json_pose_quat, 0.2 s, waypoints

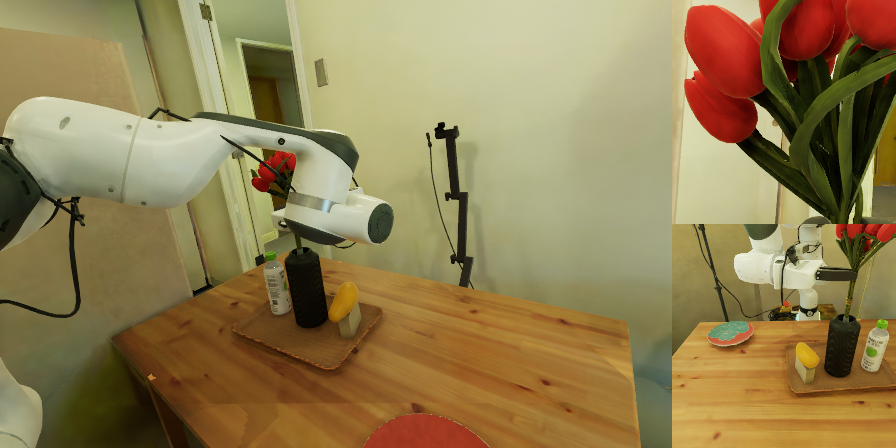R 614 12 347, 34 94 -1, 94 -34 6, 14. Camera 79 -544 502, 75 60 -28, 59 -80 -13
{"arm": {"position": [0.614, 0.012, 0.347], "rotation": [0.387, -0.571, -0.425, -0.586], "gripper": 0.014}}

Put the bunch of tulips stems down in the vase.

{"arm": {"position": [0.615, 0.011, 0.312], "rotation": [0.386, -0.570, -0.426, -0.587], "gripper": 0.000}}
